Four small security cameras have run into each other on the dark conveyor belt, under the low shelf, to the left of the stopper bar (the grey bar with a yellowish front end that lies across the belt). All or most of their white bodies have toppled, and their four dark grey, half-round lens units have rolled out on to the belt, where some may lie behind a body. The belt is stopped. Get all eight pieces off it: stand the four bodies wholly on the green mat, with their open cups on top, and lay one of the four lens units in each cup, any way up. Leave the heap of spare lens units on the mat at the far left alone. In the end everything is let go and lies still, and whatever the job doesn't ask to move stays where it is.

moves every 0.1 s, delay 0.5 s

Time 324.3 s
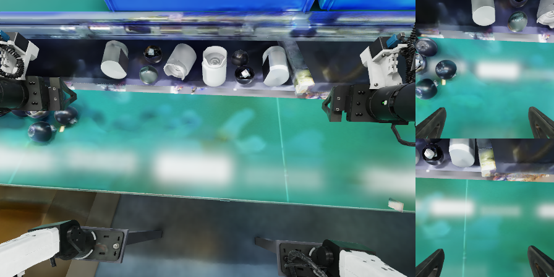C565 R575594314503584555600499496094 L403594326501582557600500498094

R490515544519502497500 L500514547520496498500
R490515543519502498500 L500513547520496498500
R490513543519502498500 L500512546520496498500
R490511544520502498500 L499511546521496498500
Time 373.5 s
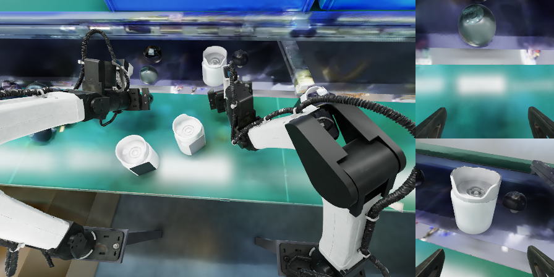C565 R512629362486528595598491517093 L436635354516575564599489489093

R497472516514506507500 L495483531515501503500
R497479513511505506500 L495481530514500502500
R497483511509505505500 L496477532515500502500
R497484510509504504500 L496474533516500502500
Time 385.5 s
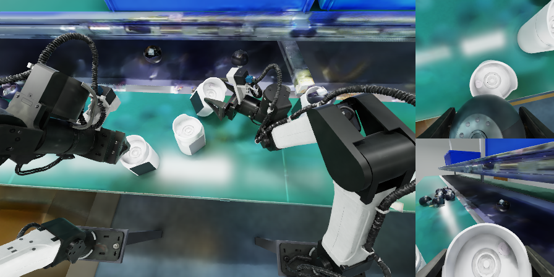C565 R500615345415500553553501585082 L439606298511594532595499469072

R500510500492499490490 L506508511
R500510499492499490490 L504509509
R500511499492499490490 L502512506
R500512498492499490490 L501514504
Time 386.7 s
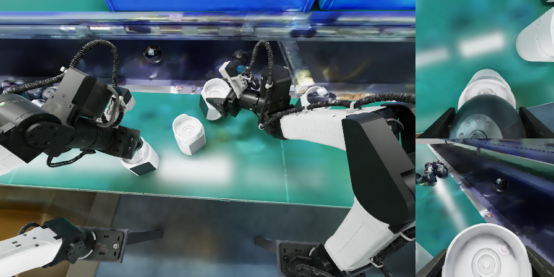C565 R502617347420528554556500583082 L444614303511594532595499469072

R497517492495498496490 L500509502
R497513493495498498490 L500508502
R496512493495497498490 L500506502
R497512493495497499490 L500506502
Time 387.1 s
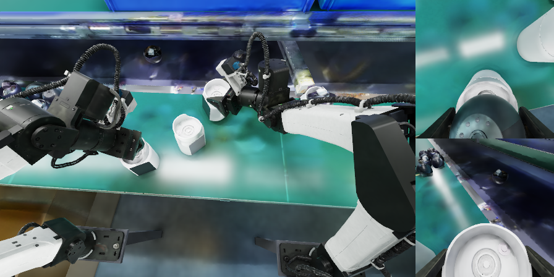C565 R502618347423537552556499583082 L444615303512594533595499469072

R497512493495497499514 L499506501498498501523
R497511493495497499513 L499506501498498501523
R496510494496497499511 L499505501498498501520
R497510494496497499500 L499503500
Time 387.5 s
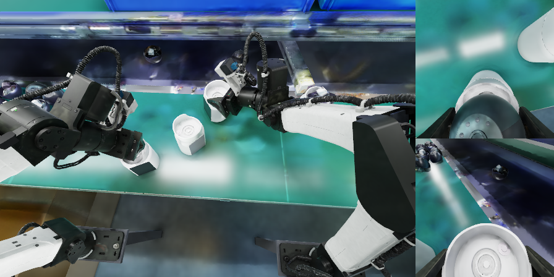C565 R502620347425540552556498583082 L444617303512594533595499469072

R497511494495498499500 L499502500
R499511494495498499500
R500502494495499499500 L498486497
R501493493496499500500 L498472495
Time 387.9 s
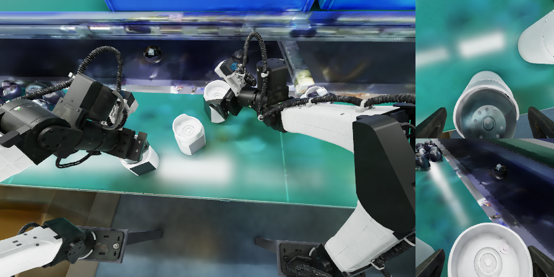C565 R502620347425540552556498583093 L444617304511594532595499470093

R503485492496499500500 L497461499502500500500
R504477492497499500500 L497454505505499498500
R505470494 L495470516508498497500
R506465496 L493485525510497496500
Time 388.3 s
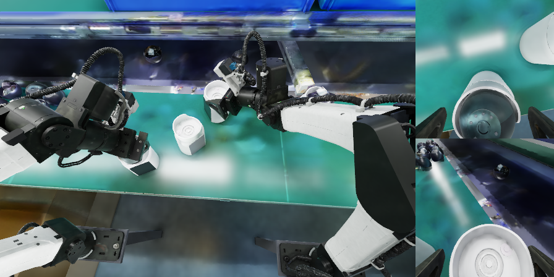C565 R502620347424541551555498583093 L444618304510594531596499471093

R513466506502503501500 L493495536513497495500
R520469514502507501500 L497499544517498493500
R528481524501511501500 L499503547518499493500
R534489530500513501500 L502503550518499493500
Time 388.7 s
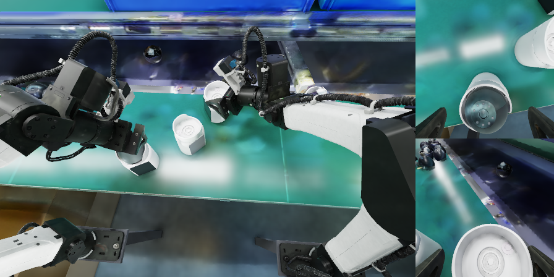C565 R502617345424544548554501584093 L445610305511593534596499472093

R535495533500515501500 L504501552519500493500
R535500536500517501500 L504499553520500492500
R536509536499519501500 L503498553521500492500
R537517538498521501500 L503497554521500492500
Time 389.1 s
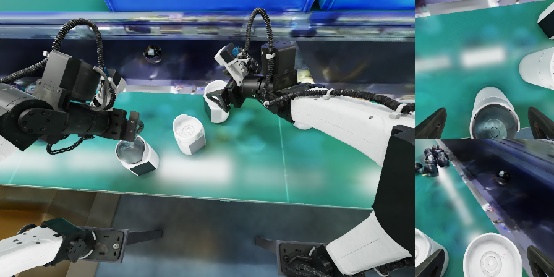C565 R503609346424542549554501584093 L442609314513589545598497479093

R540523538499523502500 L505496554522501492500
R541523537501524502500 L505496554522502492500
R542523534502526502500 L505495553522502493500
R543528529502527503500 L504494554522502493500
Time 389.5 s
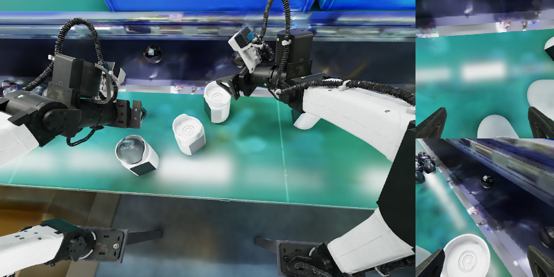C565 R512604353428540557562500578093 L440614328513581557599495484093

R543536523501528503500 L504494553522503494500
R544542520500529503500 L503495552522503495500
R543542519501529503500 L502496550522503496500
R543539519503530503500 L502495550522503497500
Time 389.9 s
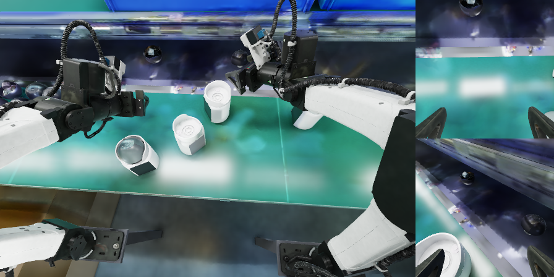C565 R520608361438541567574501567093 L439619341514571569599492488093

R539537521504530503500 L501494550522504498500
R535536522505531503500 L501492551522504499500
R524532525506528502500 L501487553523505500500
R516529526507526501500 L502483555524506501500
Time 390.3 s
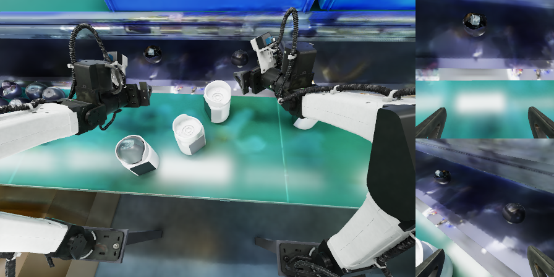C565 R529617366452540578586503551093 L438624355515560578599489489093

R502520530508522501500 L501484554524506502500
R496509535510520501500 L500488553523506503500
R501500527509516501500 L502484539519506502500
R503501524508515501500 L502483535518505502500
